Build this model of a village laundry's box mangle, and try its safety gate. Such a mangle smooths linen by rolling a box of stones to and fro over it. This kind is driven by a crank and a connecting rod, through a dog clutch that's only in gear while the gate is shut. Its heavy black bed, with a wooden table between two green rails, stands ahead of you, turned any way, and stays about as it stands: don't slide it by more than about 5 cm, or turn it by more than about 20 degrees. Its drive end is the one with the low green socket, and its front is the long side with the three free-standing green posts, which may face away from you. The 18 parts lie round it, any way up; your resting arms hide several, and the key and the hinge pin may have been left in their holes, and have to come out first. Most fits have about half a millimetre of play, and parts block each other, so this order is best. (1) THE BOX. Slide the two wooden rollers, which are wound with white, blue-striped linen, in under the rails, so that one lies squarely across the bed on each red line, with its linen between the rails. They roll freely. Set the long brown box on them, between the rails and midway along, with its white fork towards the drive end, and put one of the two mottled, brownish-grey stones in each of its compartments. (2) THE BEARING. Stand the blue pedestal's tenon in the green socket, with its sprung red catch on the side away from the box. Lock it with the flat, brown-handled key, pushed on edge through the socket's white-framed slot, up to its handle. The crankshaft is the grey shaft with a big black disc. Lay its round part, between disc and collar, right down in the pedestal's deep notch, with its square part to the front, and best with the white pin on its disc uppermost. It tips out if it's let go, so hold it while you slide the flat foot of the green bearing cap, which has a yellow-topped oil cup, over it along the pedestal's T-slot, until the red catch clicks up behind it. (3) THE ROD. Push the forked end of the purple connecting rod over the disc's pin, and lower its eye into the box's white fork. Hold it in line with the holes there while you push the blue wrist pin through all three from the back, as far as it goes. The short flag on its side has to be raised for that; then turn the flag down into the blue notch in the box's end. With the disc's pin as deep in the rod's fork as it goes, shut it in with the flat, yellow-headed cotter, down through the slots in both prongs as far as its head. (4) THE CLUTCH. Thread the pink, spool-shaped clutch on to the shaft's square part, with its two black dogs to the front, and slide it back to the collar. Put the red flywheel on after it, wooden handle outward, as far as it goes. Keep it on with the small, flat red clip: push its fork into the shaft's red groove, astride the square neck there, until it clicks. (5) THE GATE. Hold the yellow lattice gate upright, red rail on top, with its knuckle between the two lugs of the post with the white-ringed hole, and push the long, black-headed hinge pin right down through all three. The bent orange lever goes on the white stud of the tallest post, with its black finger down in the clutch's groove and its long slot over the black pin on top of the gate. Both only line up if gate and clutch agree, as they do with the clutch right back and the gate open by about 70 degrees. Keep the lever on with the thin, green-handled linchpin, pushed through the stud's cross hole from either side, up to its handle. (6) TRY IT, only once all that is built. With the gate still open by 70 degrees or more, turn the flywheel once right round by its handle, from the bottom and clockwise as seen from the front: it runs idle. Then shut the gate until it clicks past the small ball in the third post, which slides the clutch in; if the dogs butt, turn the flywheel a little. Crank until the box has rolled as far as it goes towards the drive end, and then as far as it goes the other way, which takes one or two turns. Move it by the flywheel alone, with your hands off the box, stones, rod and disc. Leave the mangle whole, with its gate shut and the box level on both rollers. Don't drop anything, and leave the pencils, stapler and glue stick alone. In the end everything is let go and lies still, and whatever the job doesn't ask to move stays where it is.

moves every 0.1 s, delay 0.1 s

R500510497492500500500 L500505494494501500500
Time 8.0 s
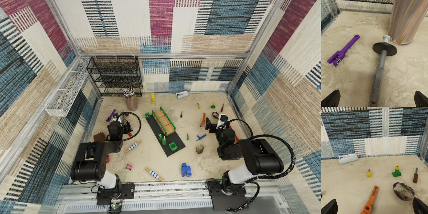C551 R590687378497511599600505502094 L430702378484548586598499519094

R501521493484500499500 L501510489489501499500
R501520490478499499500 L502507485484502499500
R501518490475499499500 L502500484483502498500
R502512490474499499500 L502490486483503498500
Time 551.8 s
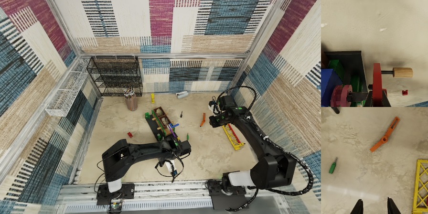C551 R581677363494593537596496527031 L501702324478593530412495452010

L514501508510495498491
L514502505509499497491
L513503503506503495491
L511503503504505493491
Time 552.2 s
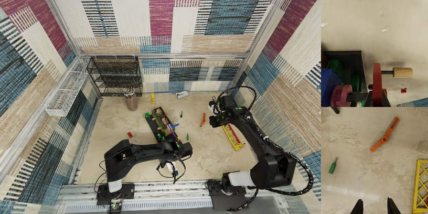C551 R581677363494593537596496527032 L502702323476591534413495451010

L509501504498504494491
L508498505492504497491
L510498505495503496491
L511500505501503494491
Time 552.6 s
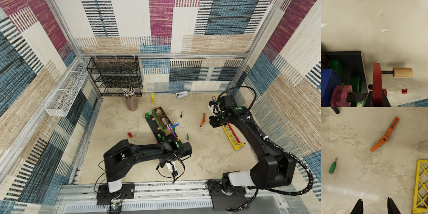C551 R581677363494593537596496527032 L502702324477592530413494451010

L510502504504503495491
L510502504504503495491
L510501504504502495491
L510501505504502495491
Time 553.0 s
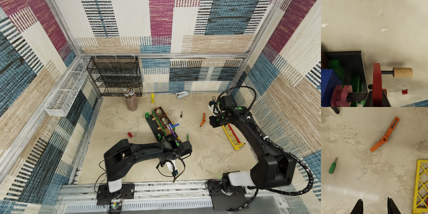C551 R581677363494593537596496527032 L502702324477592531413494452010

L509501505504502495491
L509501505503502495491
L509501505503502495491
L509501505504502495491
L510501505504502495491
L509501505503502495491
L509501505503502495491
L509501505504502495491
L510501504504502495491
L509502504504502493491
L507502504505502491491
L503502502505502490491
L501501499504503491491
L501500499503503493491
L501499499502502495491
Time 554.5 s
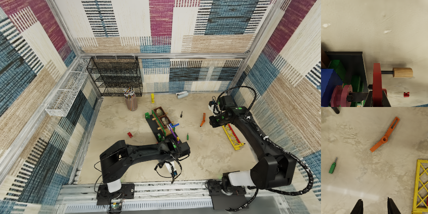C551 R581677363494593537596496527032 L501703324483592535412502452010

L500498499501502497491
L493499496
L491499494
L492499495
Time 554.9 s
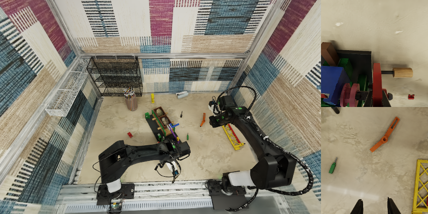C551 R581677363494593537596496527032 L504703325487592537412507453010

L494499496498501502491
L496499498
L497499499
L498499499
L499499500
L500499500
L501499501
L502499501
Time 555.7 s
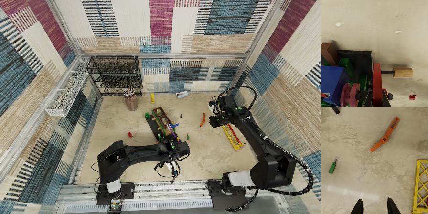C551 R581677363494593537596496527032 L504703325488592537412507454010

L504499502
L504499502
L504499502
L503499502
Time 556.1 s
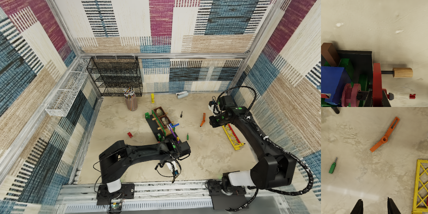C551 R581677363494593537596496527032 L504703325486592536411505454010

L503499502
L503499502
L503499502
L503499502
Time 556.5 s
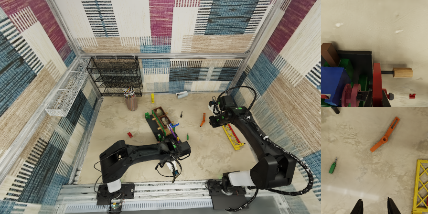C551 R581677363494593537596496527032 L504703325486592536412504454010

L503499502
L503499501
L503499501
L503499501
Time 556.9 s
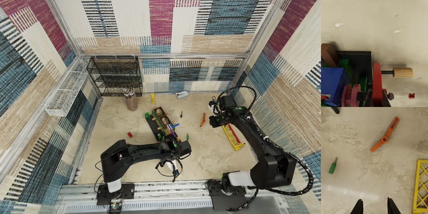C551 R581677363494593537596496527032 L504703325485593535412503453010

L503499501
L503499501
L503499501
L503500501
L503500501501500499514
L503500501501500499514
L502500501501500499512
L496502498
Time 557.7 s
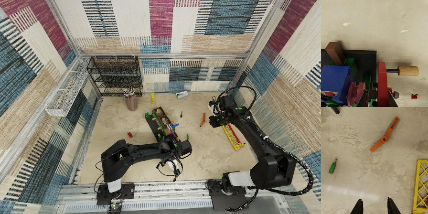C551 R581677363494593537596496527032 L506702326487593536412506454023

L496502498
L496502499
L491494494499500504500
L487485489497499506500
L488477488497499506500
L490470487498499505500
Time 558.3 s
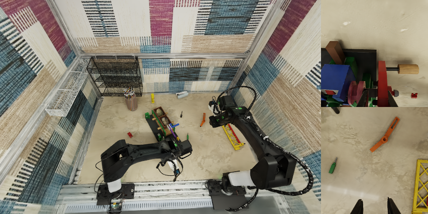C551 R581677363494593537596496527032 L506700326486592536411505454023

L493469487498500503500
L496468488499500501500
L495475490
L494482492
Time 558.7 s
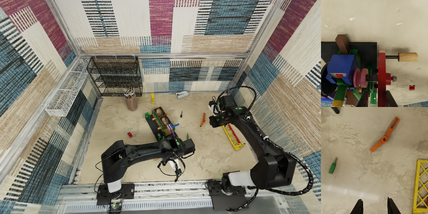C551 R581677363494593537596496527032 L508693325487592537411505455023

L489489492
L486493492497499503500
L486493492497499503500
L486493492497499503500
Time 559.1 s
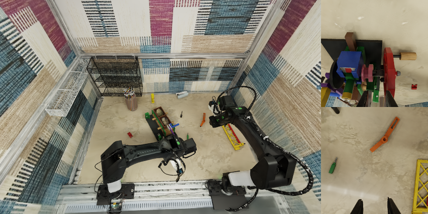C551 R581677363494593537596496527032 L509691325488592537411507455023

L487494492497499503500
L490497493497499503500
L493500495498499503500
L497501497
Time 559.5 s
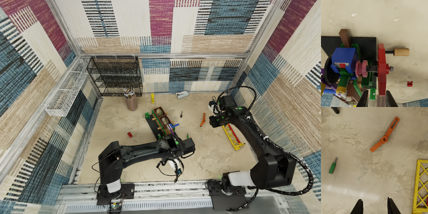C551 R581677363494593537596496527032 L506689323485592536412504453023

L500501498
L502501499
L502501500
L502501500
